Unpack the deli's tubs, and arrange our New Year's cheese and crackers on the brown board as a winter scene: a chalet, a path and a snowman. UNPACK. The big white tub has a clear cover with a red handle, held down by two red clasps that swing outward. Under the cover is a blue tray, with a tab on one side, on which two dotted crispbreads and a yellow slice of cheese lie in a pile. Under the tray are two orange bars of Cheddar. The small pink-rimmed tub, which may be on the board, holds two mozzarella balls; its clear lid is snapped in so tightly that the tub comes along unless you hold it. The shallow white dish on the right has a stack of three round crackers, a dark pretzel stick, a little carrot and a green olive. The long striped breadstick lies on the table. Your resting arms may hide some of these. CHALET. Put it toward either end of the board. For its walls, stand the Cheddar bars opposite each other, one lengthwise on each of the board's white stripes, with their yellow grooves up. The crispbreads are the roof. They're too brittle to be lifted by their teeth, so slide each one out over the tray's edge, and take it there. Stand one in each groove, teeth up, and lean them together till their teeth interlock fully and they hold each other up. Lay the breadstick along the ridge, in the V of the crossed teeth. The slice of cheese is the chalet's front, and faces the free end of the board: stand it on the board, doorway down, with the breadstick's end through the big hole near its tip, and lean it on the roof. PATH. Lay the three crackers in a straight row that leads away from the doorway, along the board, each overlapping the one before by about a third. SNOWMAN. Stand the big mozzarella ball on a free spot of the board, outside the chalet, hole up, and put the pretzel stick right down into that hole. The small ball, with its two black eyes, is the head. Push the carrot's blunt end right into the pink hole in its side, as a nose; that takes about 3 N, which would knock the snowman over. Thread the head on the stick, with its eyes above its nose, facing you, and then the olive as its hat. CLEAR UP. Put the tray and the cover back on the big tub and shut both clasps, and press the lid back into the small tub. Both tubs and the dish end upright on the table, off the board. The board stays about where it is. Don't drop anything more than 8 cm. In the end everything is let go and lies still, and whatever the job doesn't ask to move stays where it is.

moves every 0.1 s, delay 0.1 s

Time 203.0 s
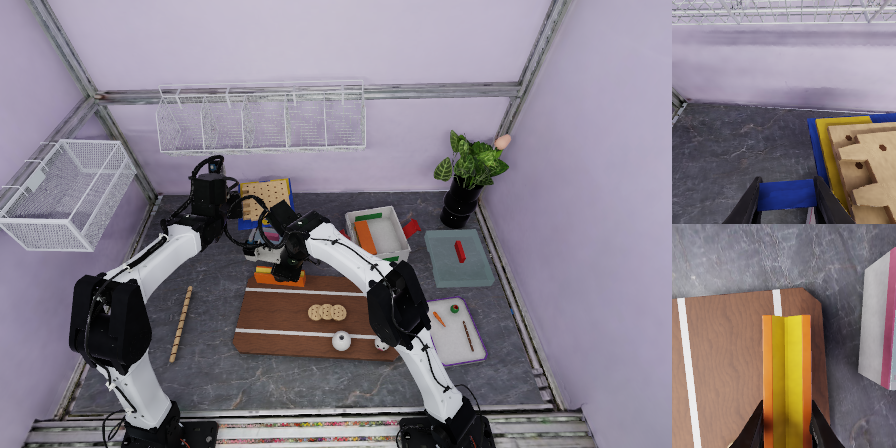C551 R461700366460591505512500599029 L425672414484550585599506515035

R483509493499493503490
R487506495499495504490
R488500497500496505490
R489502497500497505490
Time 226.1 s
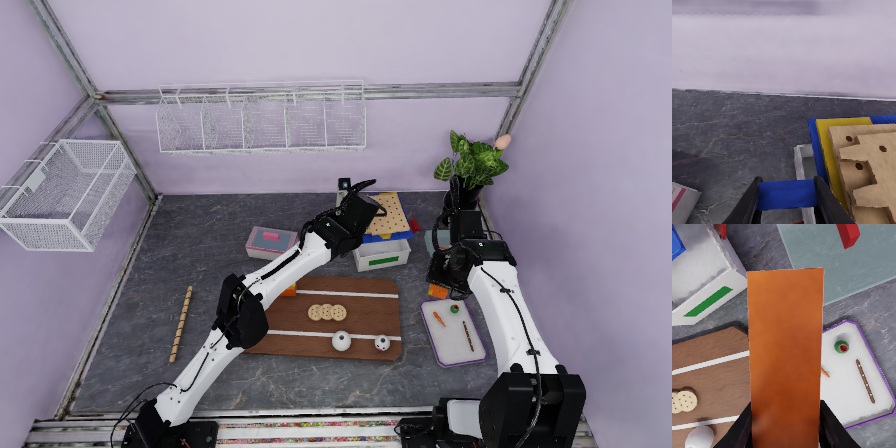C551 R563684354497593536594515469042 L504684412488548587599503512035

L499518501500496503490
L499518501500496503490
L499515501500496503490
L498510500500496503490
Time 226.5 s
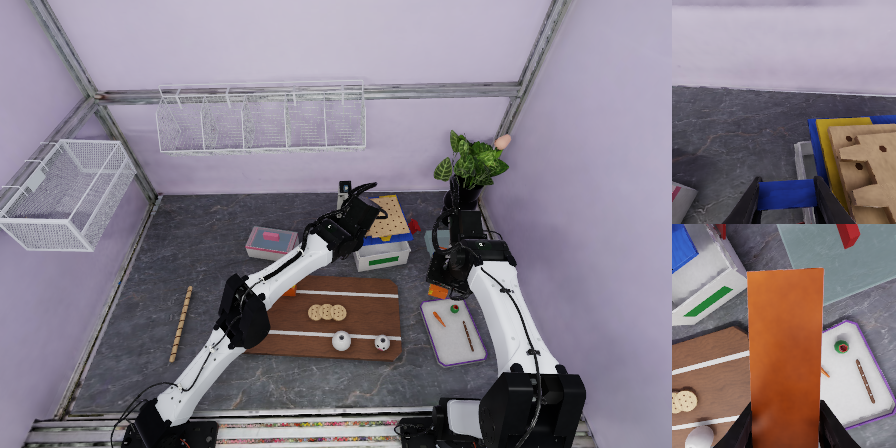C551 R563684354497593536594515469042 L505687412488549586599503512035

L497504499501497502490
L496504498501497503490
L495505498500497503490
L496498498501497502490
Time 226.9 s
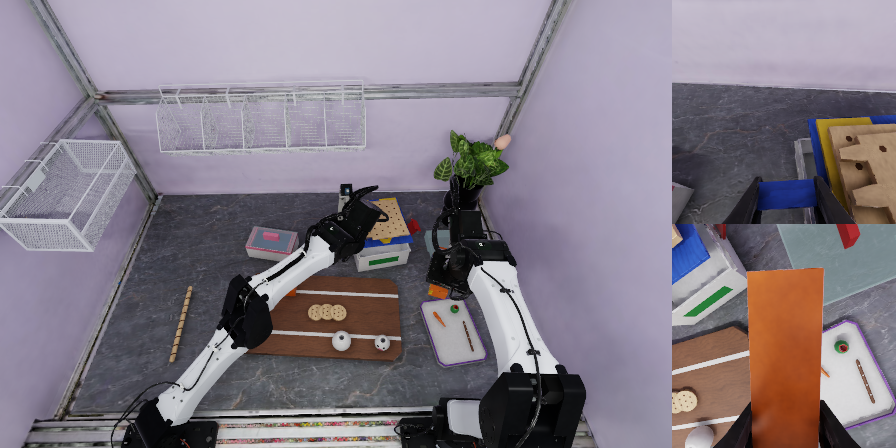C551 R563684354497593536594515469042 L505690412486549586599505513035

L498495499
L498497500
hold
L499505500
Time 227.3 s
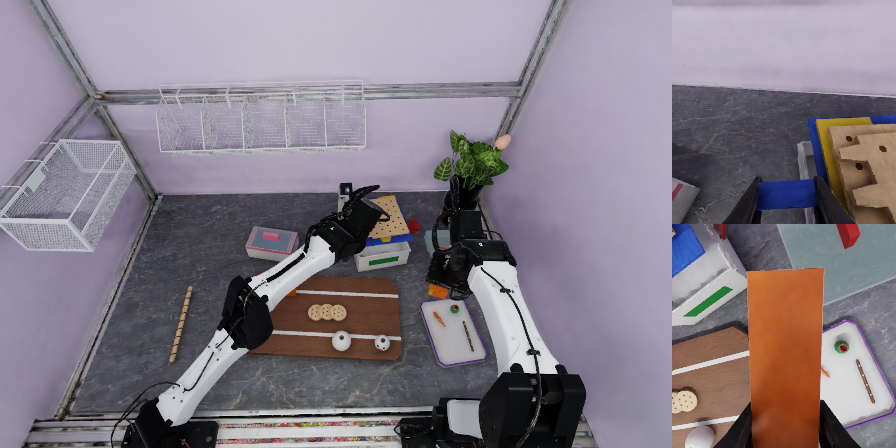C551 R563684354497593536594515469042 L504688412484548586599505515035

L500506500
L500506500
L500505500
L500504500
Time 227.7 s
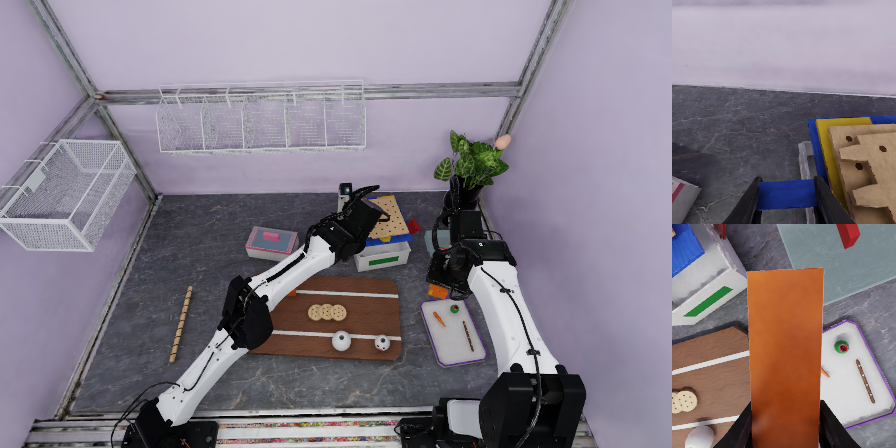C551 R563684354497593536594515469042 L504688412484548586599505516035

L500504500
L500504500
L500504500
L501503500
L500503500
L500503500
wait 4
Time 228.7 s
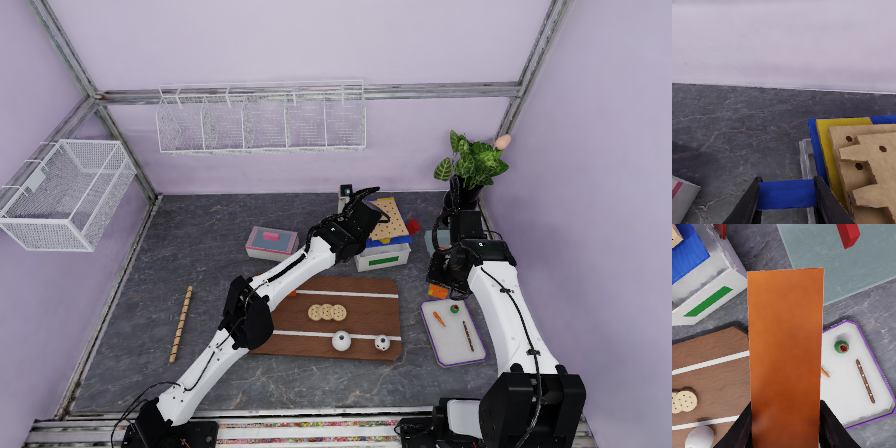C551 R563684354497593536594515469042 L504690412483548586599506516035

L501497500
L501496500
L501496501
L501496501
L502492501502500497490
L503489502503500495490
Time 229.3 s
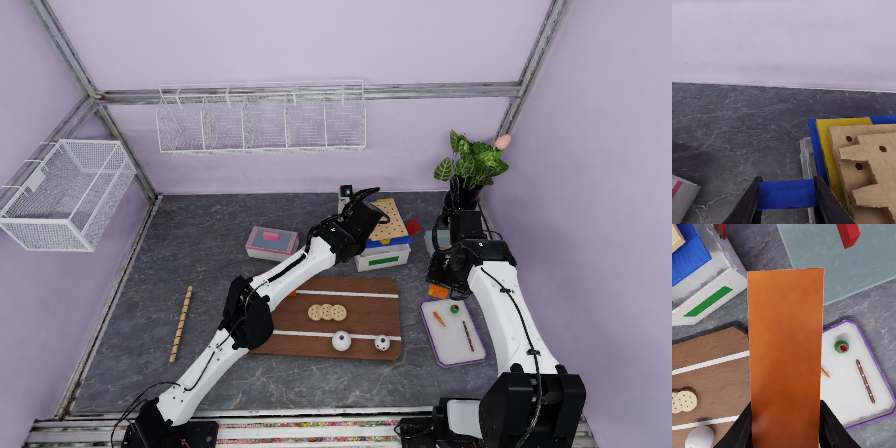C551 R563684354497593536594515469042 L504690412483548586599506516035

L503495502503500496490
L502500502503500496490
L501504501502499497490
L500499500502499496490
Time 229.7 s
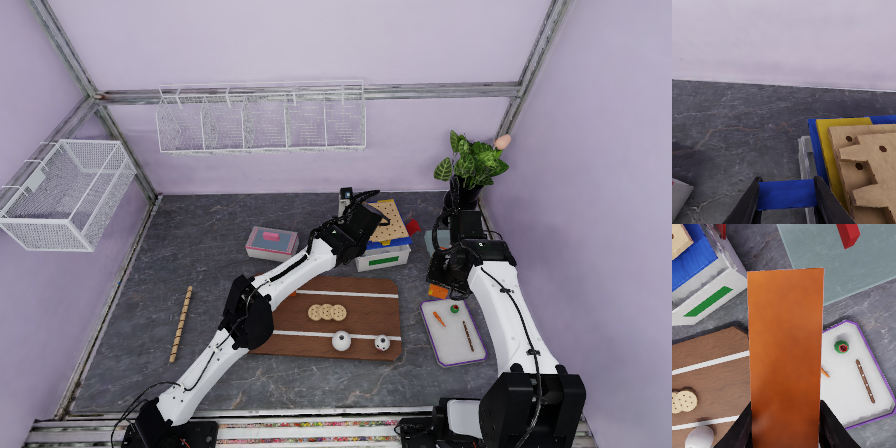C551 R563684354497593536594515469042 L504694412483549586599506516035

L502488502504499494490
L501491501504499494490
L501489500503499495490
L500488500503499496490
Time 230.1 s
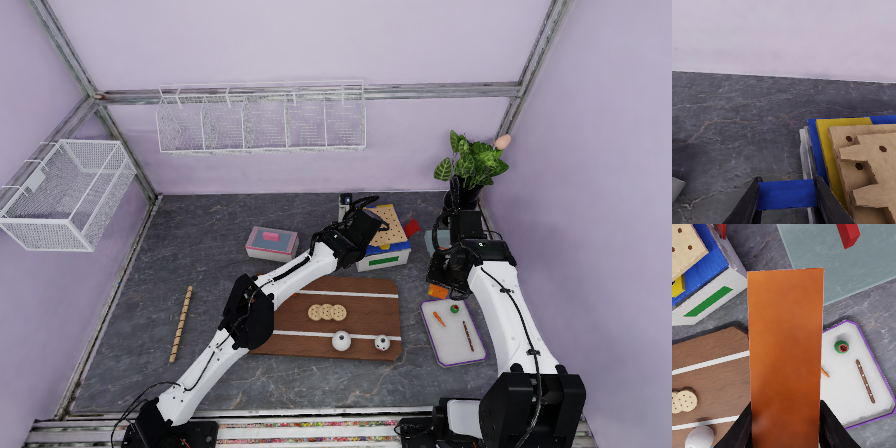C551 R563684354497593536594515469042 L504699412483549585598505517035

L501487500503500495490
L501488500503500496490
L500490500502500496490
L500493499501500497490
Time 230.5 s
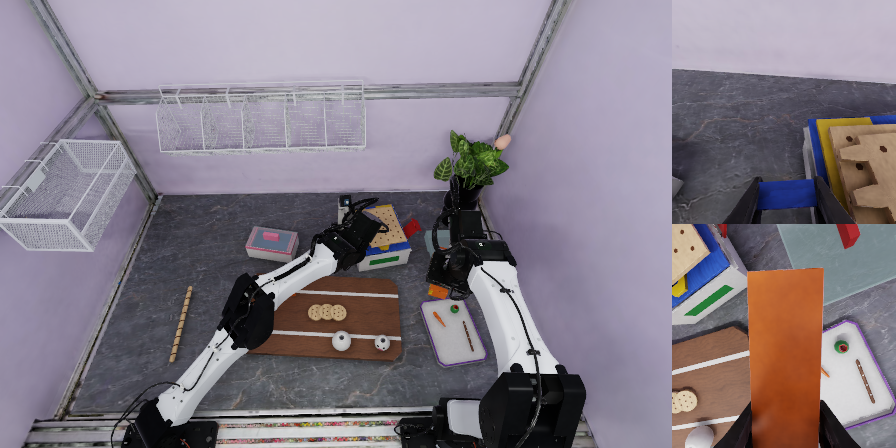C551 R563684354497593536594515469042 L504699412482548586598505518035

L500494498
L500494498
L500493498
L500493498
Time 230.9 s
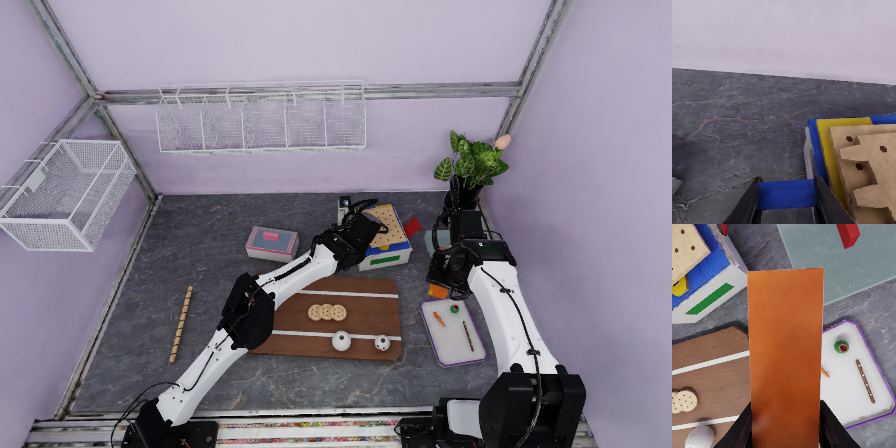C551 R563684354497593536594515469042 L504700412482548586598504519035

L501492498
L501493498
L500492498
L500493498
L500493498
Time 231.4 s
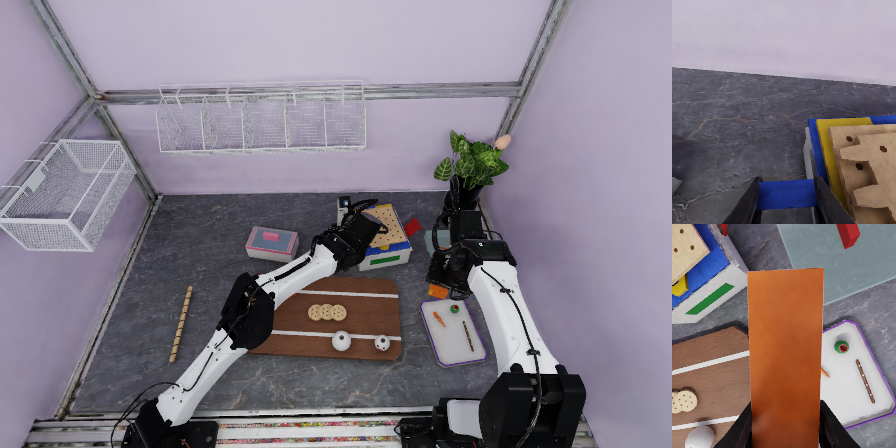C551 R563684354497593536594515469042 L504700412482548586598503519035

L501493499
L501493500
L500493500
L500493500
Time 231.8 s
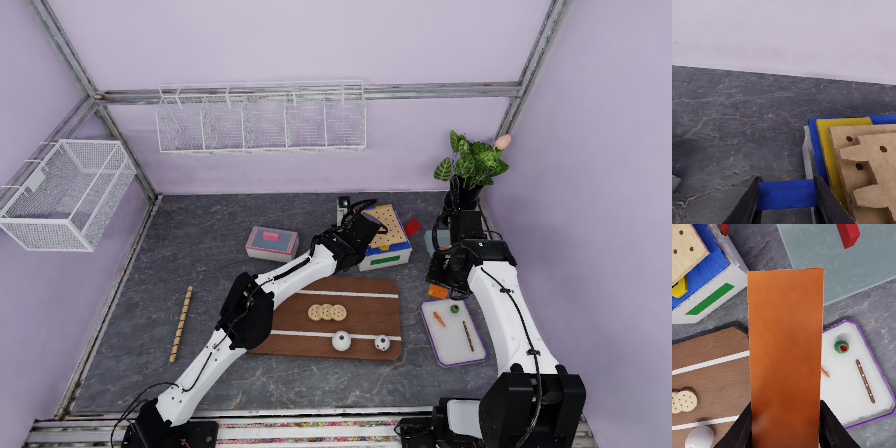C551 R563684354497593536594515469042 L504700412483548586598502518035

L500493500
L500494501
L500495501
L500497501
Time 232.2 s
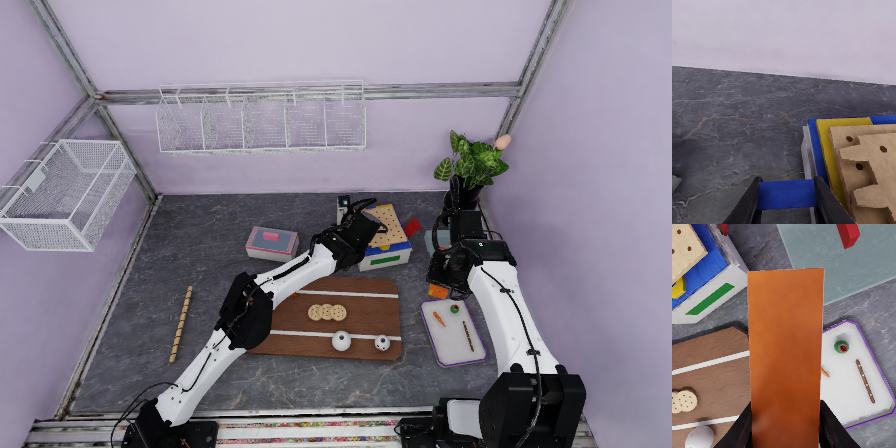C551 R563684354497593536594515469042 L504699412484549586598502518035

L500496501
L500496501
L500496501
L500497501
L500498501
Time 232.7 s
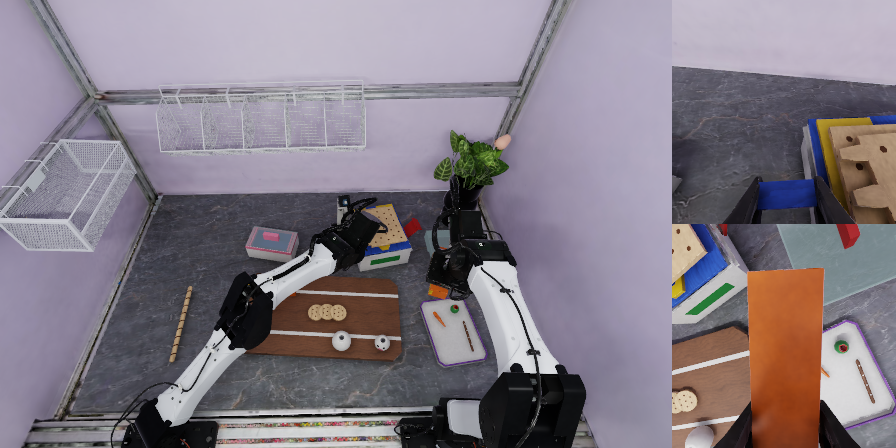C551 R563684354497593536594515469042 L504699412484549586598502518035

hold
hold
hold
hold
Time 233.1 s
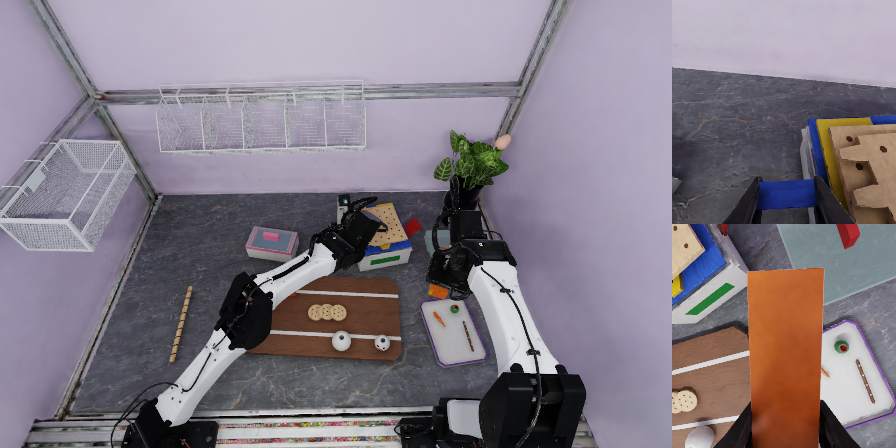C551 R563684354497593536594515468042 L504698412484548586598501518035

L500501501
L502501501500498499490
L502502501
L502508500
L500524498497499502490
L500532497495499504490
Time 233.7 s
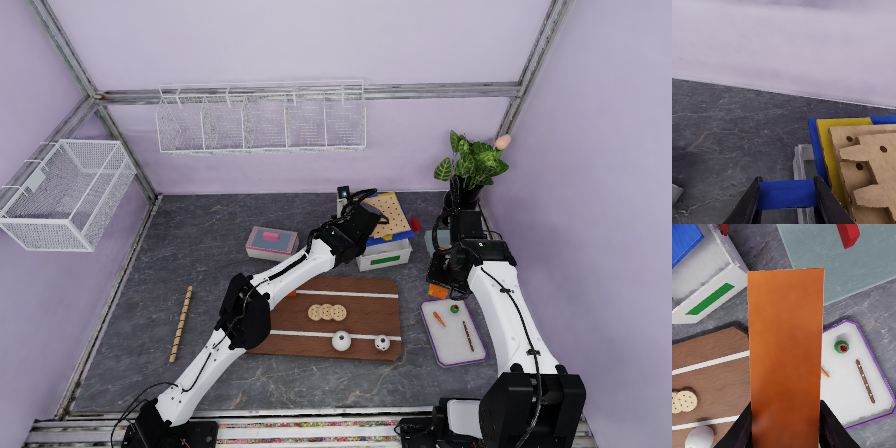C551 R563684354497593536594515469042 L505690413485545588598497519035

L500532497495499504490
L501531497495500504490
L501529498496500503490
L501523499497500502490
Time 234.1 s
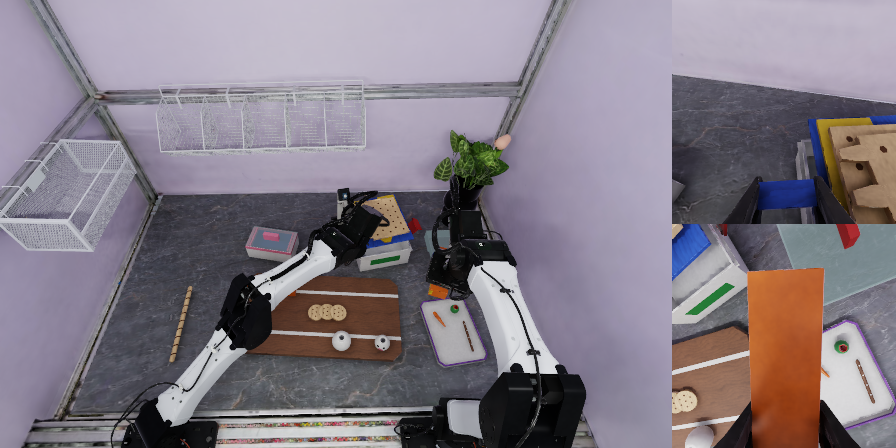C551 R563684354497593536594515469042 L505693413483546587598499519035

L500515499
L500508499
L500504500
hold
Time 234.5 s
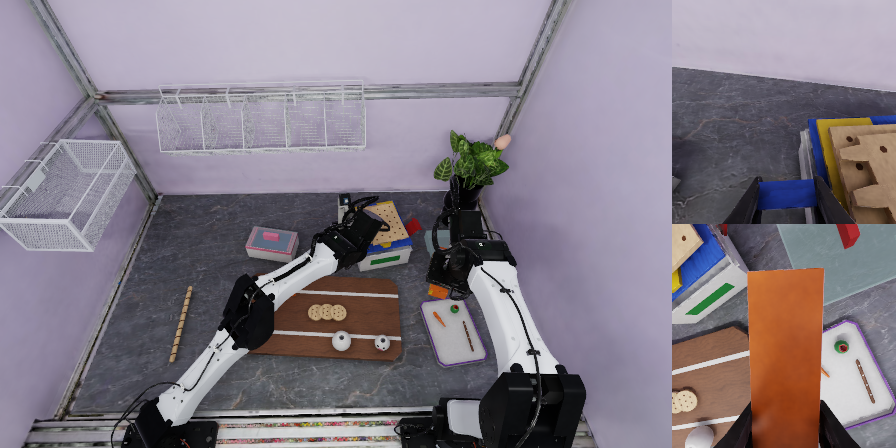C551 R563684354497593536594515468042 L505698412482548586598500520035

hold
L500504500
L500507500
L501507500
L502502501
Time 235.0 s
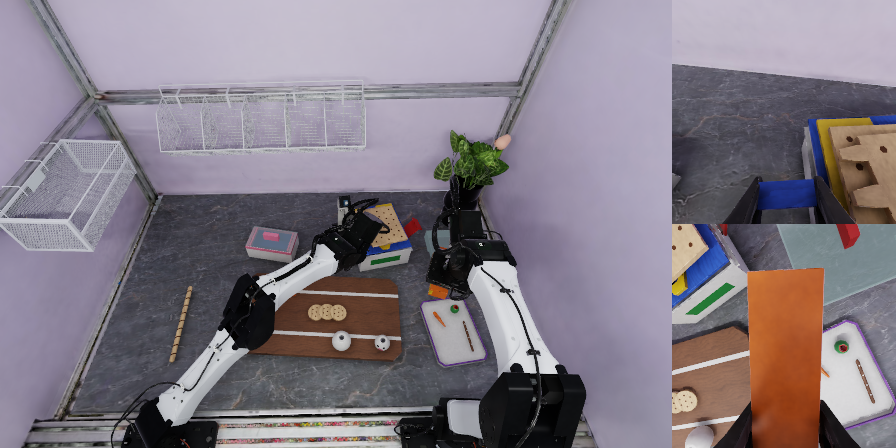C551 R563684354497593536594515468042 L504700412481548586598502520035

L503503501
L503504501
L503506500
L502507500
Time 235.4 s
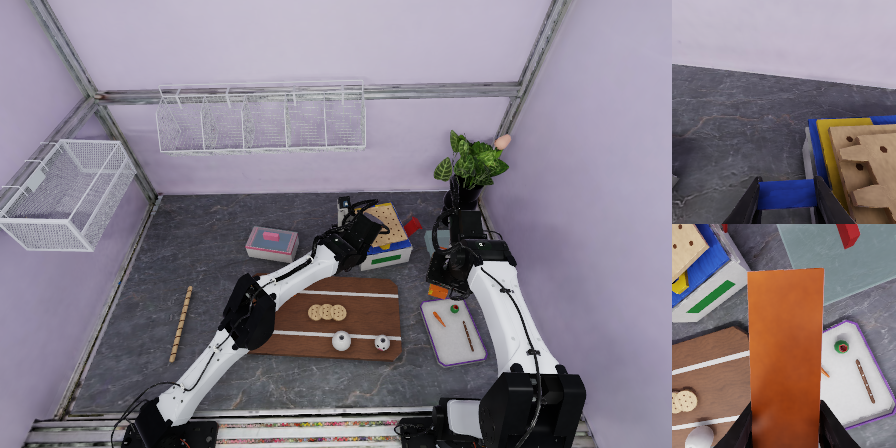C551 R563684354497593536594515468042 L504700412481547586598501521035

L502507499
L502507499497502500490
L502507498496502501490
L501507498496502501490
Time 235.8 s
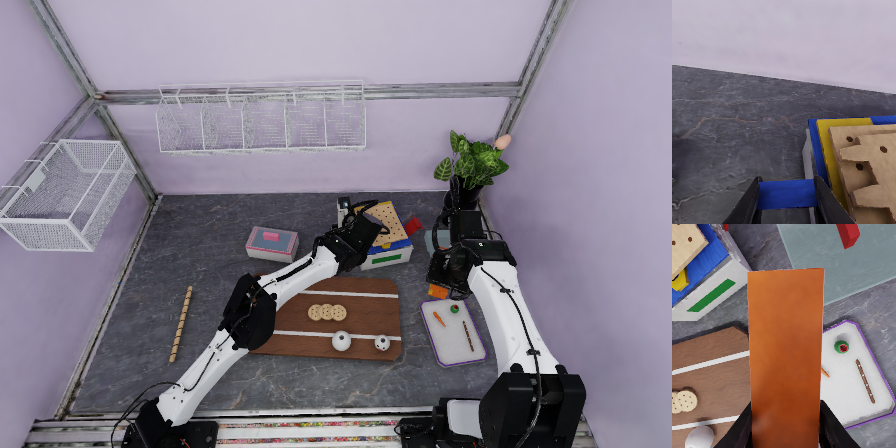C551 R563684354497593536594515468042 L504700413481546587598499522035

L502507498496503501490
L501507498497502501490
L501507498497502501490
L501507498497502501490
L501506498497502501490
L501506498497502501490
L501506498497502501490
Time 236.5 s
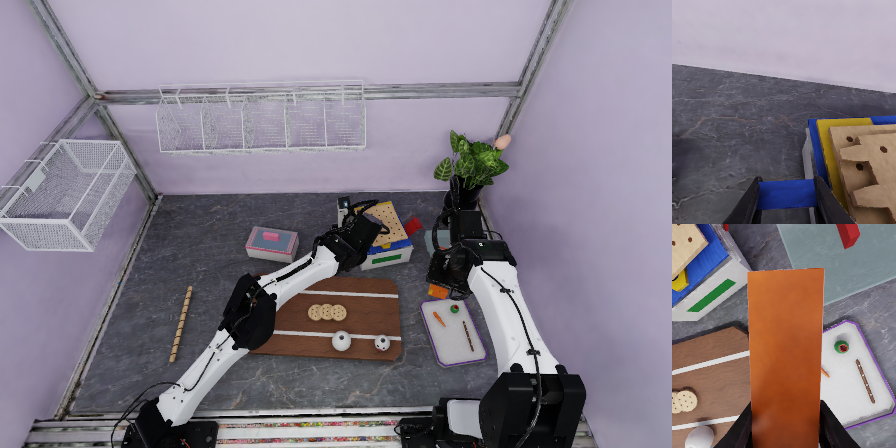C551 R563684354497593536594515468042 L504700413481546587598499521035

L501506498498502501490
L501506498
L501505498
L501504498
L501503498
L502502499498501501490
L502502499
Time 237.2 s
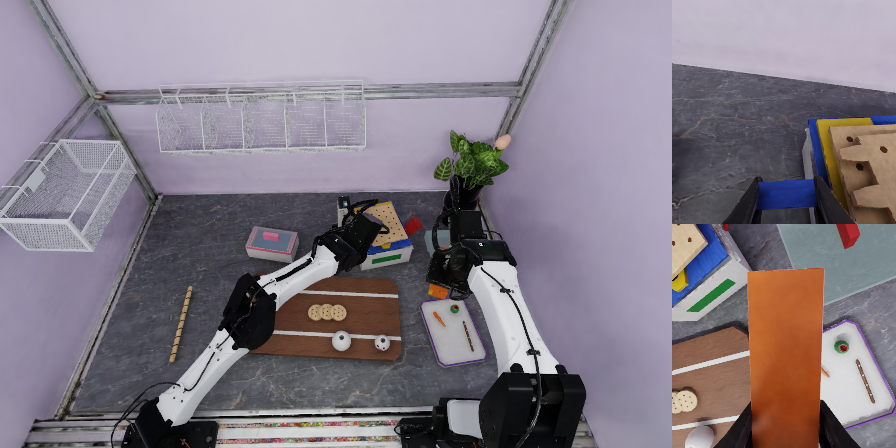C551 R563684354497593536594515468042 L504700413482547587598499521035

L502501499
L502499500
hold
hold
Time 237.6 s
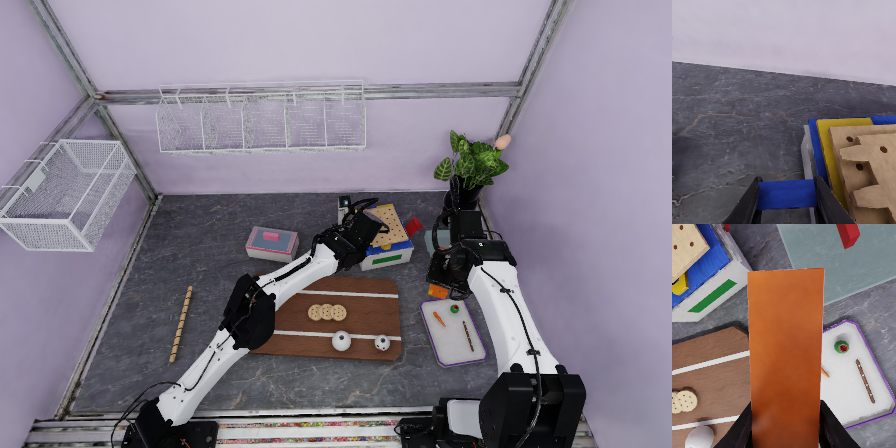C551 R563684354497593536594515468042 L505700412483550585598500519035

L501499501502498501490
L501499501502498501490
L501499501502498500490
L500499501502498500490
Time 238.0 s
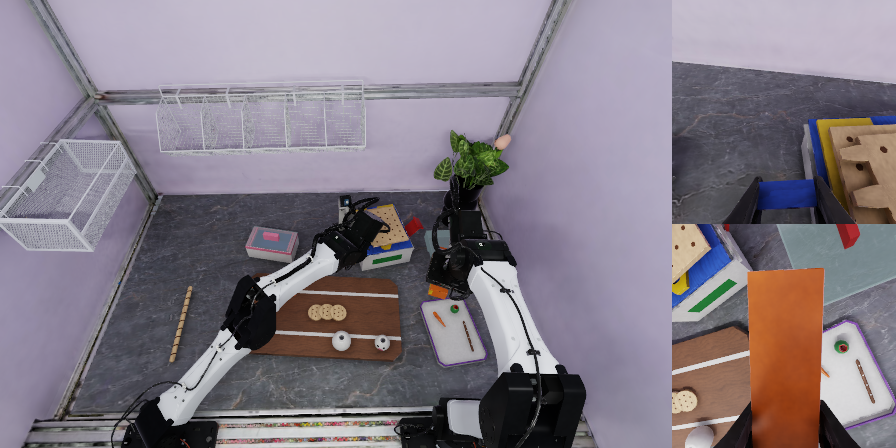C551 R563684354497593536594515468042 L505700412483550585598501519035

L500499501502498500490
hold
hold
hold
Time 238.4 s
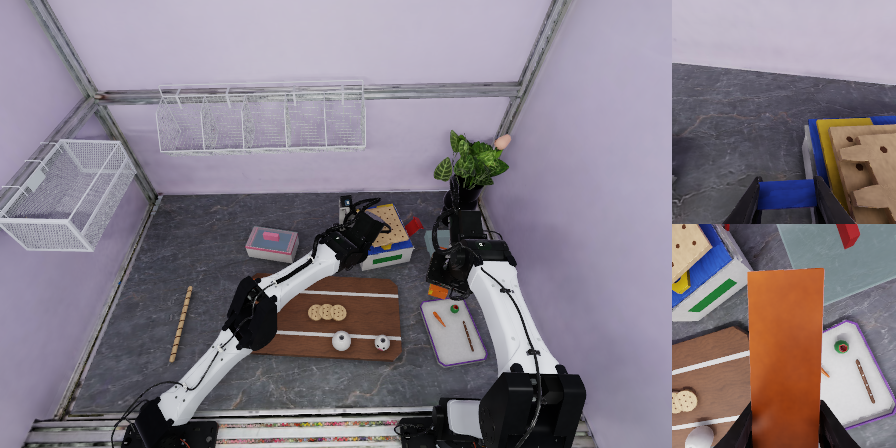C551 R563684354497593536594515468042 L505700412482549585598502520035

hold
L500499500501500499514
L500500500501500499512
L500500500501500499511
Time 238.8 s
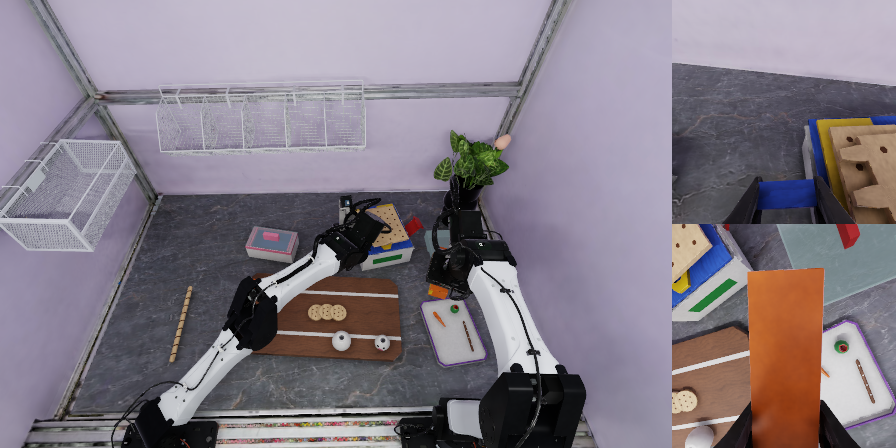C551 R563684354497593536594515468042 L505701412482549585598501520040

L499496501
L499495500
L499495500
L499495500
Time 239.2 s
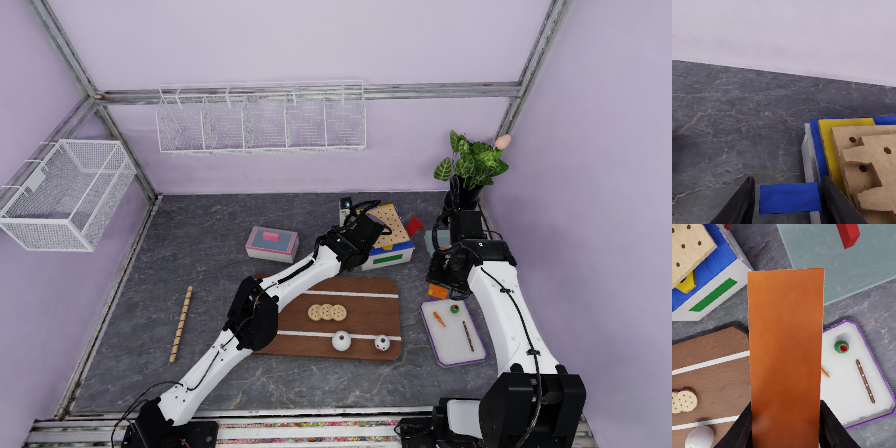C551 R563684354497593536594515468042 L506701412481548586598500521046

L499495500
L499493499
L499492499498502501500
L499490499
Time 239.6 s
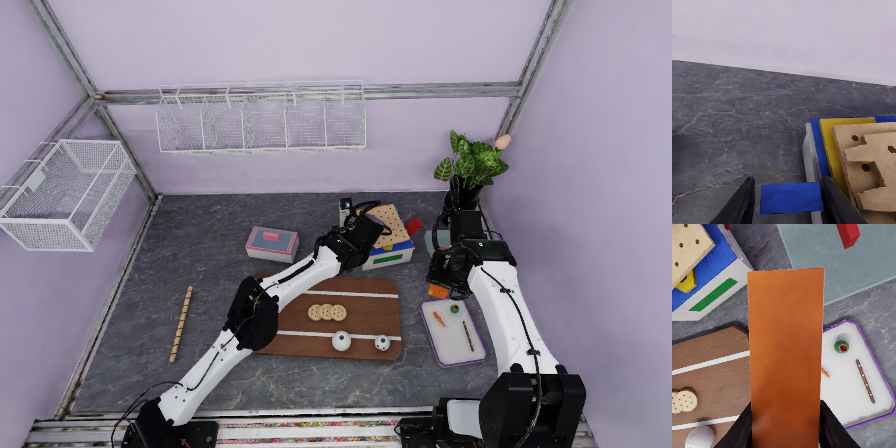C551 R563684354497593536594515468042 L505702412481548586598501521046

L498488498497502501500
L498488498
L498489499
L497488500
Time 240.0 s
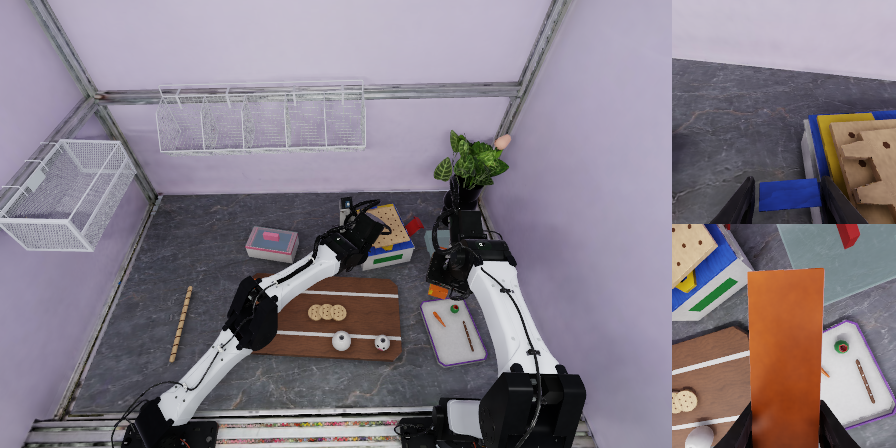C551 R563684354497593536594515468042 L506702412483551585598501519046

L497489501
L497489501
L497489501
L497493501
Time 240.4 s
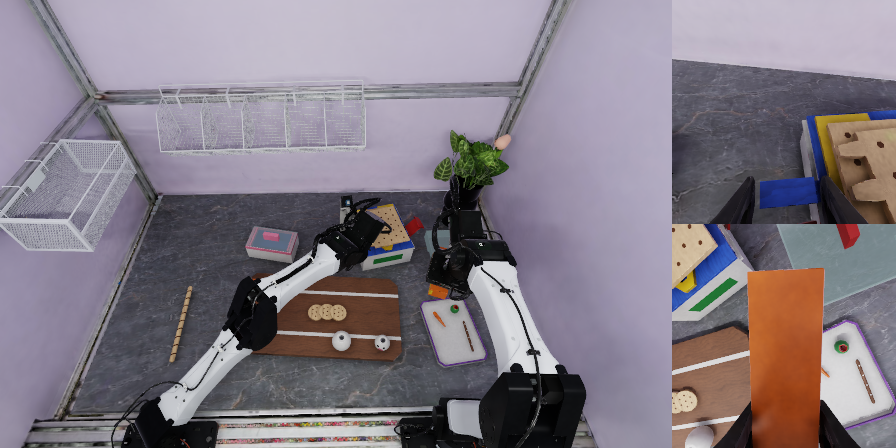C551 R563684354497593536594515468042 L506700412484551584598501518046

L497497501
L498496501
L499496501
L499497501
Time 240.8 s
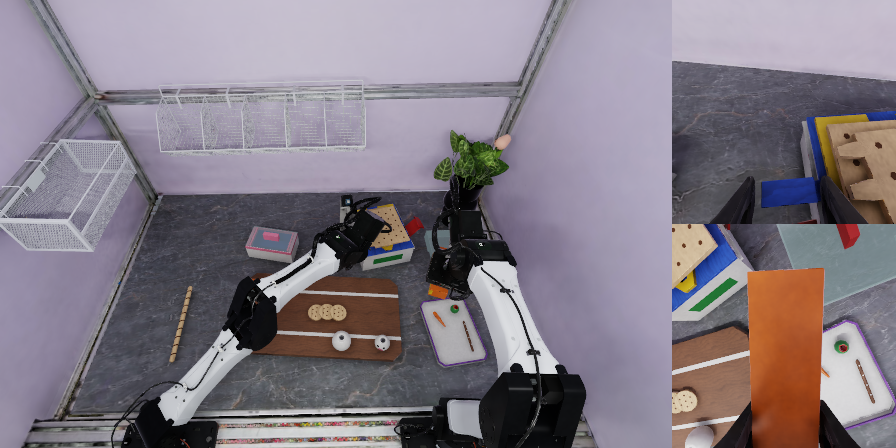C551 R563684354497593536594515468042 L506699411484551584598502518046

hold
hold
hold
hold
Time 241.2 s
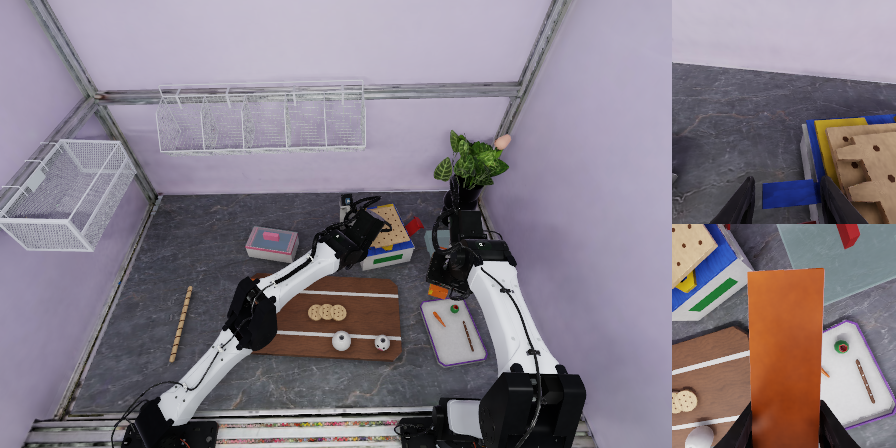C551 R563684354497593536594515468042 L506699412483551585598502518046

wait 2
L500495499
L500488498500501500500
L500483497
L500481496500502500500
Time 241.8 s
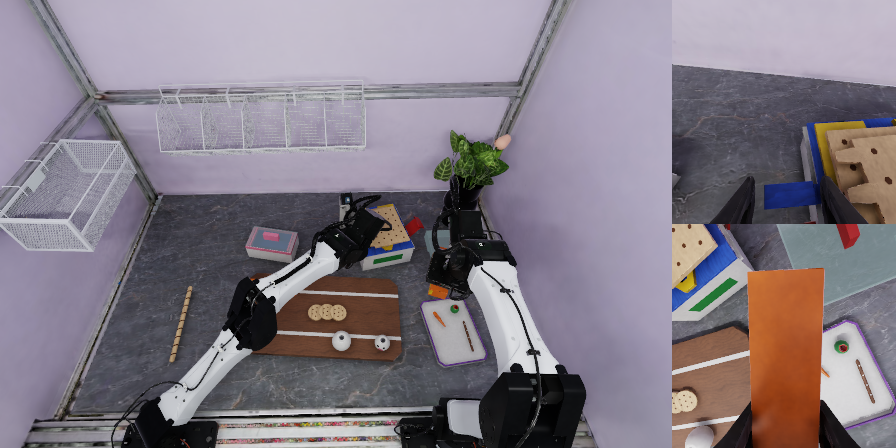C551 R563684354497593536594515468042 L506697412483550585598502519046

L500474493
L500471491500503500500
L500465489500504499500
L502461487501504498500
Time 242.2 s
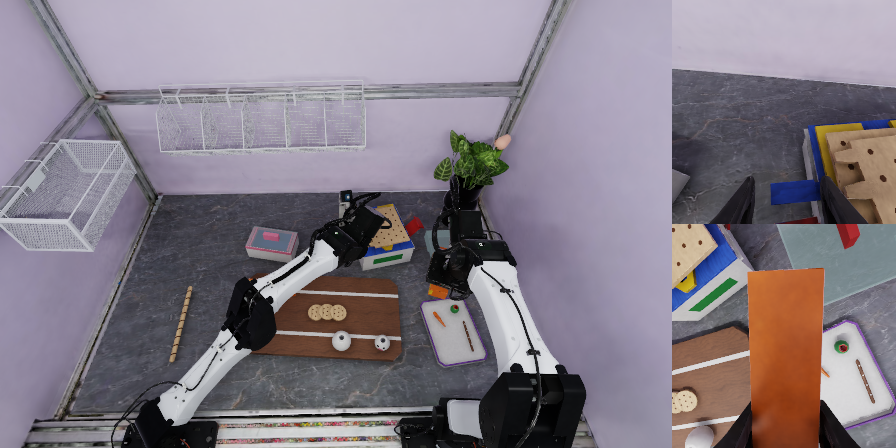C551 R563684354497593536594515468042 L505695411483551585598503518046

L501461484500506498500
L500465482498507499500
L498471480497508500500
L499473481497508499500
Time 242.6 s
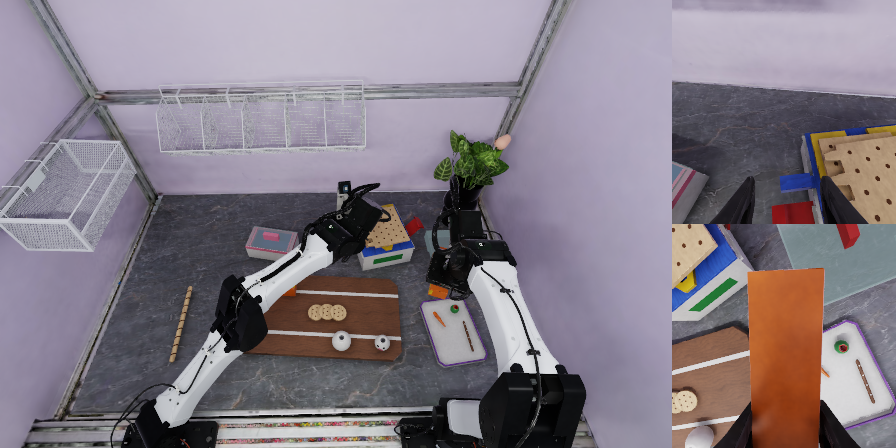C551 R563684354497593536594515468042 L504682407486549586599502515046

L494476480496511499500
L491477481495513498500
L488476482494515498505
L488471485495515496505
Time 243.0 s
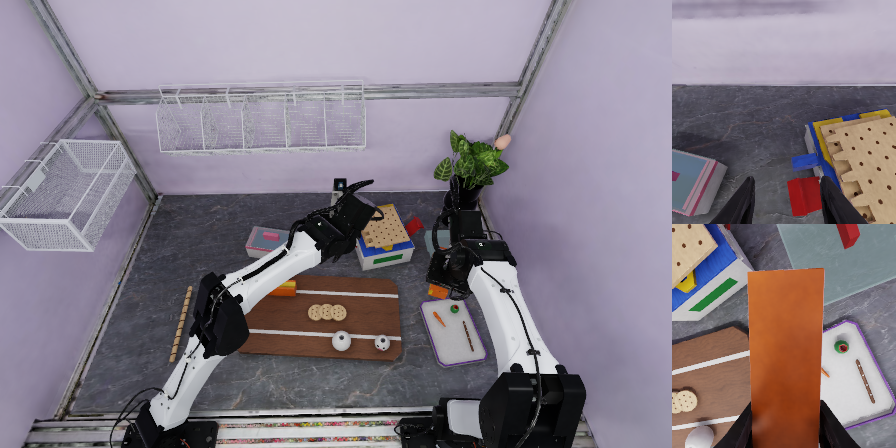C551 R563684354497593536594515468042 L501675400492554584600505506046

L481473484496518495500
L476477481495521496500
L480482481496520496500
L483481481498522494500
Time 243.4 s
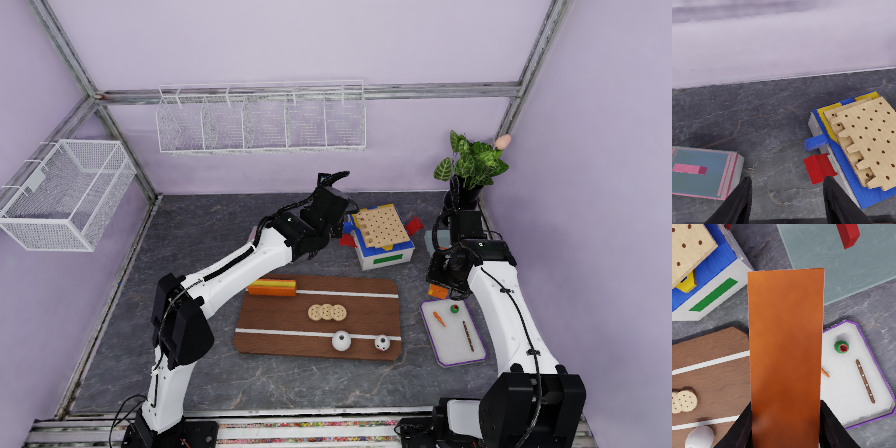C551 R563684354497593536594515468042 L492668394504559581600504492050

L482486478499525494500
L487493480499523496500
L485491480502524495500
L486490479504526494500
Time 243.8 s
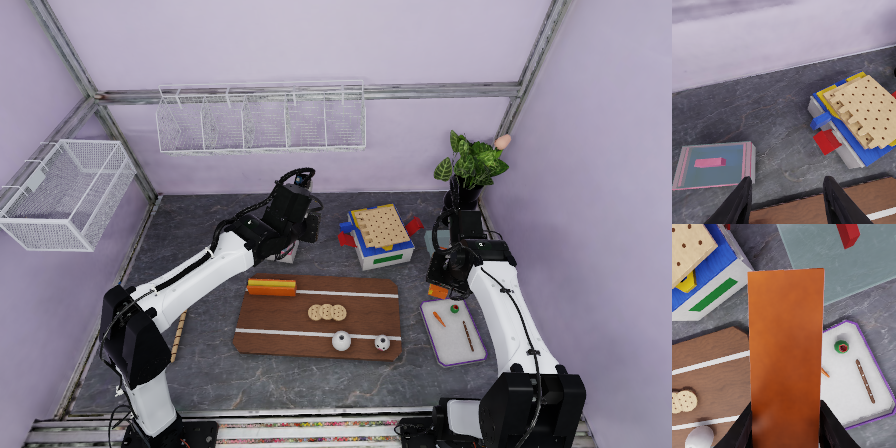C551 R563684354497593536594515468042 L482664388519561577597502475050

L489495480503523495500
L487494481506524494500
L487497479509526493500
L491502480507523494500
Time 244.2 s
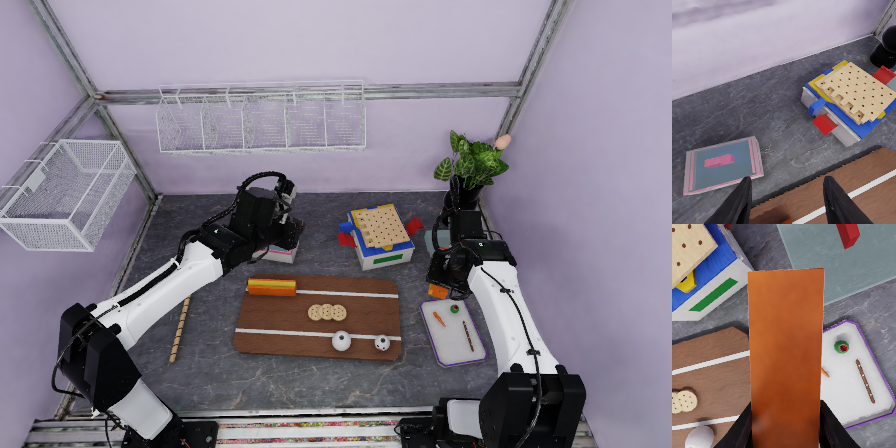C551 R563684354497593536594515468042 L474665383534559573591500458050

L491503480509523494500
L495502482511524493500
L492508479511523494500
L493506483511520494500
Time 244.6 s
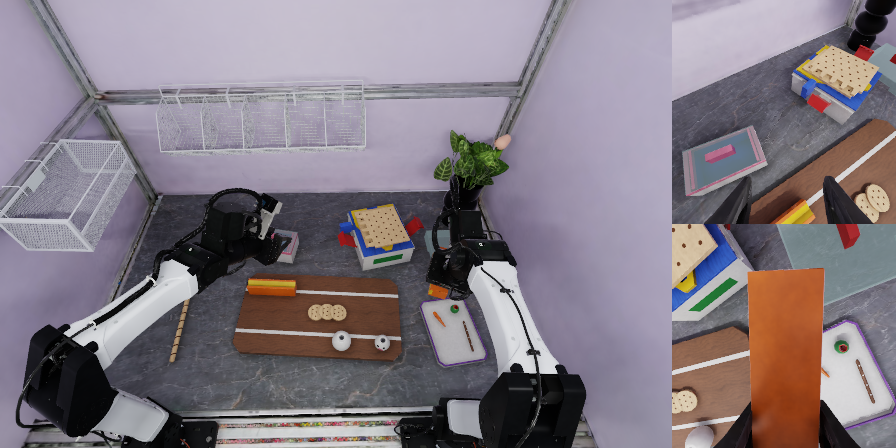C551 R563684354497593536594515468042 L466670377547556569583500444050

L499502486511518494500
L502499488510517494500
L502498489509514495500
L502498490508513495500
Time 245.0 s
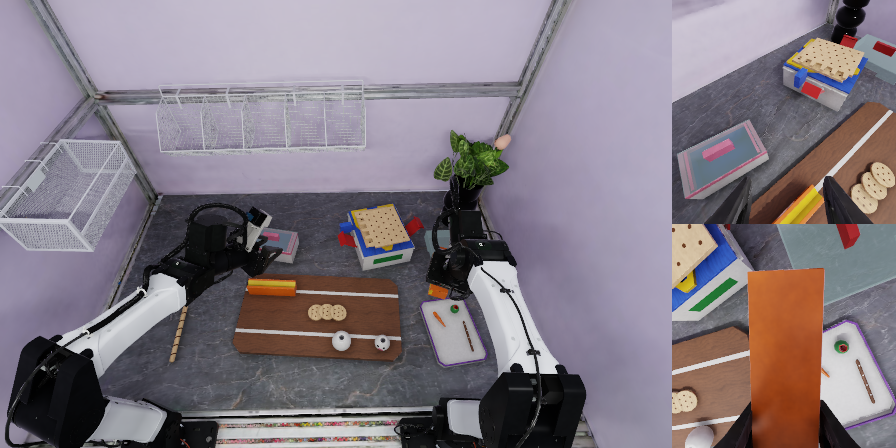C551 R563684354497593536594515468042 L462674374556551566576502434050

L503498490507511495500
L502498490506510496500
L501499490506509496500
L501499490506509496500
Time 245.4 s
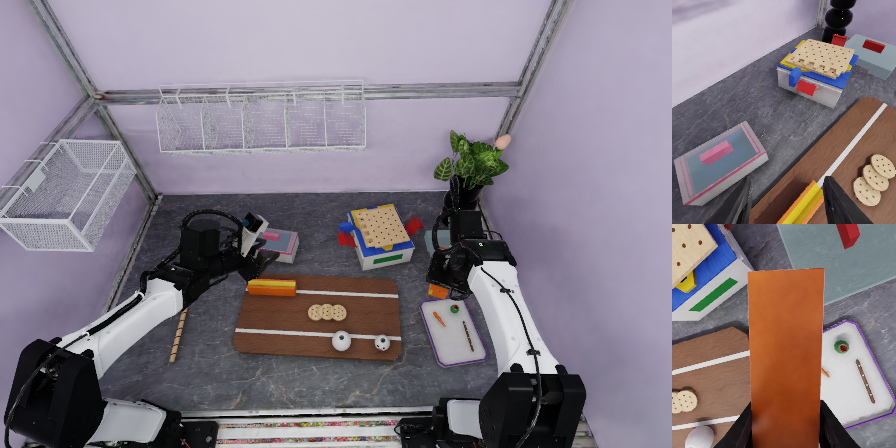C551 R563684354497593536594515468042 L461675372560548564571504430050

L501499491505508496500
L503497493504507496500
L505495494503507496500
L505495494503506496500
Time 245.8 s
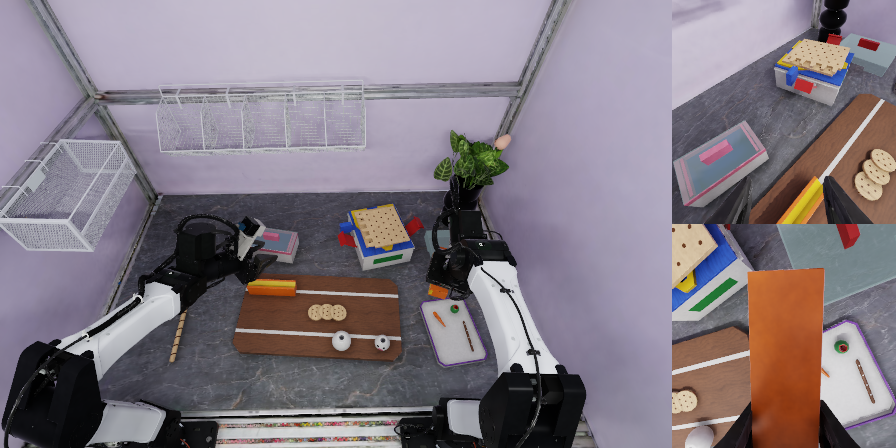C551 R563684354497593536594515468042 L460676372562546563569505428050

L504496494502505497500
L504497494502505497500
L503497495501504497500
L502498497501503498500
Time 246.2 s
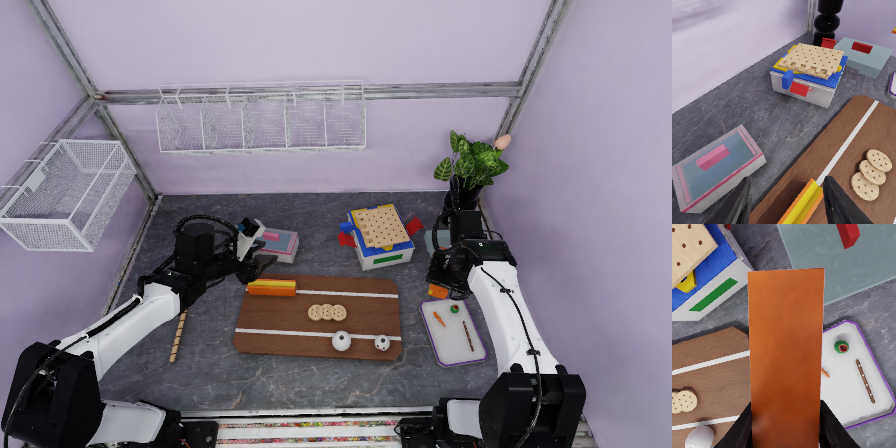C551 R563684354497593536594515468042 L461675371565544562567505426050

L502498498
L501500499
hold
hold
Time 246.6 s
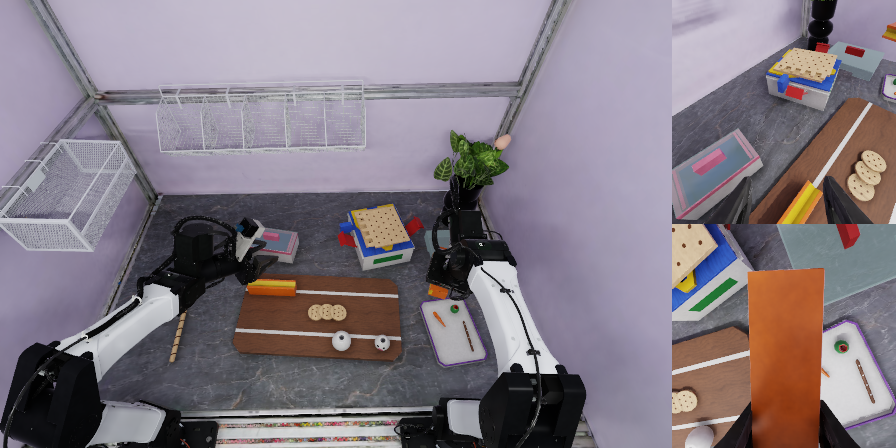C551 R563684354497593536594515468042 L462675370567542561565505425050

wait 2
R485499502500493500490 L500502499506503502500
R470497503500485500490 L500502497513507504500
R471497503500486500490 L501501497513506504500
R467496505499483499490 L501498498516508505500
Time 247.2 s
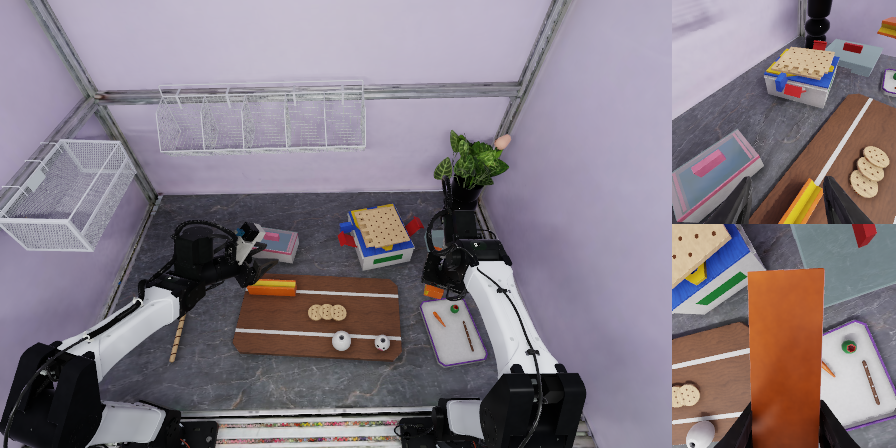C551 R559684354494593535596515475042 L462677369568541561563510423050

R465495506499481499490 L502494498520510505500
R470495506499483499490 L502494498517509504500
R466495504499481499490 L502496497518509505500
R464495504499480499490 L503495497521510505500
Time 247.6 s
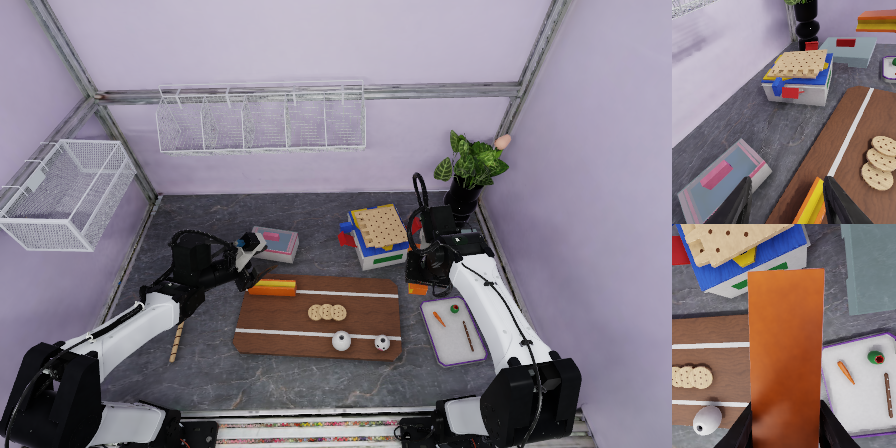C551 R549682356490593534599514491042 L462677368572535561556524420050

R469496503499483499490 L502496498517508504500
R465496503500481499490 L501497498519509505500
R463496503499479499490 L502496498521509505500
R469496503499482499490 L502499498517508505500
